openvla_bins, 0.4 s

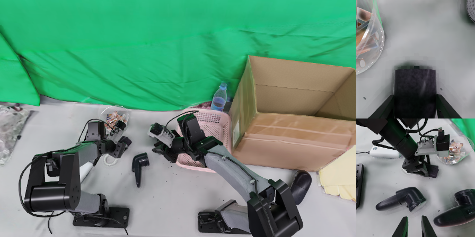R -82 110 780, -81 16 56, 28 -75 61, 19. L -258 120 946, 27 5 96, 87 41 -27, 53. Camera 877, 2 -55 -84

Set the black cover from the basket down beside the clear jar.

129 130 129 125 130 127 55 128 128 128 128 128 128 133
